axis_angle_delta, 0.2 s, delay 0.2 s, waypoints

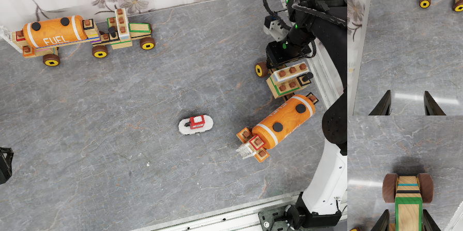R 438 -377 79, 0 0 -100, 12 -99 0, 45. L 297 359 235, 50 5 -87, 10 -100 0, 46. Camera 162 7 759, 26 -6 -96, -22 -98 0

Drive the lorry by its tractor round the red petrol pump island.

right position: 0.1 -0.3 2.6; rotation: -0.93 -0.20 -0.29 0.6; gripper: 4.6
left position: 0.0 0.0 0.0; rotation: 0.96 -0.08 -0.27 0.3; gripper: 4.7
